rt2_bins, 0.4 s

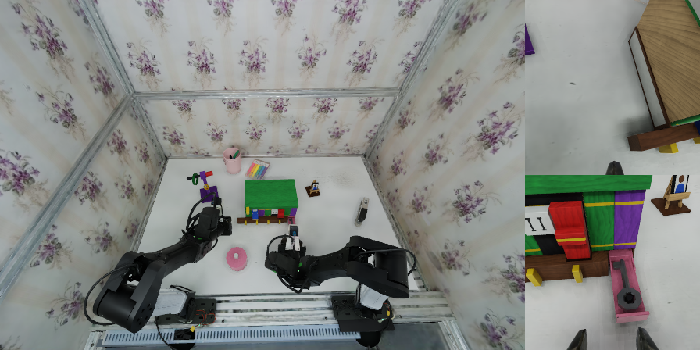R 244 -75 53, 91 -8 -41, -9 -100 0, 39. L 320 183 68, 72 -28 -64, -15 -96 25, 0. Camera -118 48 884, 64 -2 -77, -2 -100 0

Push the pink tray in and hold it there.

0 127 121 119 127 126 122 149 131 124 110 126 129 132 255
